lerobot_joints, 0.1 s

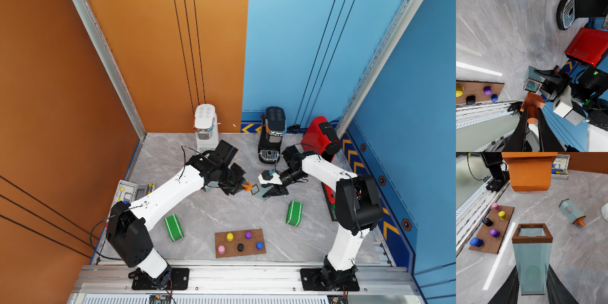R joints 16 108 78 -58 -52 -88, 299 -85 119, -19 76 -62, 97 25 1, 36. L joints -40 91 83 -47 22 -84, 274 0 212, 17 -61 -77, 55 -59 59, 15. Camera -123 59 877, 64 1 -76, 1 -100 0
{"right_j1.pos": 15.6, "right_j2.pos": 107.9, "right_j3.pos": 78.1, "right_j4.pos": -57.7, "right_j5.pos": -52.0, "right_j6.pos": -87.8, "right_grip.pos": 38, "left_j1.pos": -39.6, "left_j2.pos": 90.6, "left_j3.pos": 82.8, "left_j4.pos": -47.2, "left_j5.pos": 21.7, "left_j6.pos": -83.6, "left_grip.pos": 16}

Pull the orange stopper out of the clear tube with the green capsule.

{"right_j1.pos": 15.6, "right_j2.pos": 107.9, "right_j3.pos": 78.1, "right_j4.pos": -57.8, "right_j5.pos": -52.0, "right_j6.pos": -87.8, "right_grip.pos": 0, "left_j1.pos": -39.1, "left_j2.pos": 92.4, "left_j3.pos": 84.1, "left_j4.pos": -52.5, "left_j5.pos": 21.0, "left_j6.pos": -75.3, "left_grip.pos": 0}
